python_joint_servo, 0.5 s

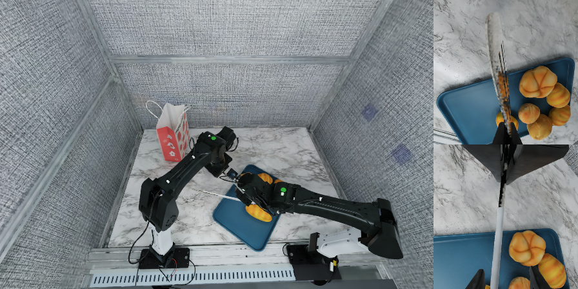R joints 64 80 64 -35 26 1, 229 -10 198, 64 31 -70, 68 -65 33, 39. L joints -37 104 102 -76 2 -80, 301 68 196, 16 -16 -97, 65 -72 22, 5. Camera -116 104 881, 64 -2 -77, -3 -100 1
right.servo_j([1.115, 1.391, 1.114, -0.617, 0.455, 0.009])
right.gripper.move(0.039)
left.servo_j([-0.650, 1.810, 1.779, -1.318, 0.032, -1.392])
left.gripper.move(0.005)

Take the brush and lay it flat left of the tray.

right.servo_j([1.116, 1.209, 1.192, -0.852, 0.445, 0.022])
right.gripper.move(0.040)
left.servo_j([-0.514, 1.722, 1.657, -1.319, 0.056, -1.274])
left.gripper.move(0.000)
